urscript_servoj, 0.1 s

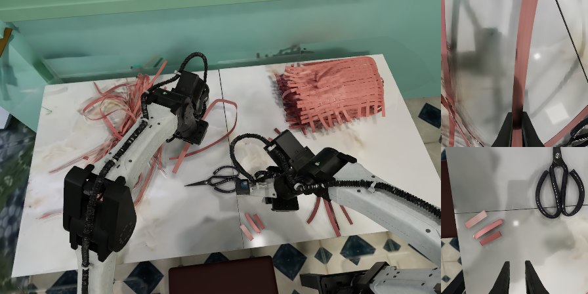R joints 33 91 61 -48 -16 -52, 239 -99 81, 2 33 -94, 100 -6 0, 18. L joints -28 133 114 -58 0 2, 448 75 56, 20 -11 -97, -50 -87 0, 11. Camera 92 33 763, 40 -5 -92, -11 -99 0
servoj([0.5780, 1.5929, 1.0568, -0.8309, -0.2755, -0.9038]) # right
rq_move(206) # right
servoj([-0.4817, 2.3221, 1.9956, -1.0177, 0.0033, 0.0407]) # left
rq_move(225) # left

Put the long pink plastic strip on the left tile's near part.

rq_move(207) # right
servoj([-0.5230, 2.1044, 1.7818, -1.0048, 0.0319, 0.1159]) # left
rq_move(255) # left
